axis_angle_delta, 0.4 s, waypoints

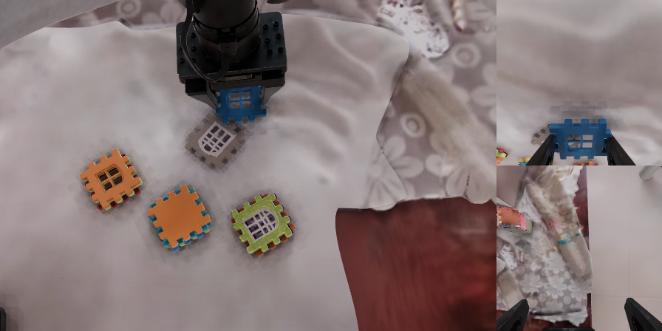R 270 -438 310, 45 2 -89, 1 -100 -2, 95. L 222 44 34, -13 2 -99, -3 -100 -1, 50. Camera -118 13 711, 36 4 -93, -11 -99 -9

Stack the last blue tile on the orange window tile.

right position: 0.0 0.0 0.0; gripper: 9.5
left position: -2.0 3.8 2.9; rotation: -0.12 -0.13 -0.99 20.9; gripper: 4.0
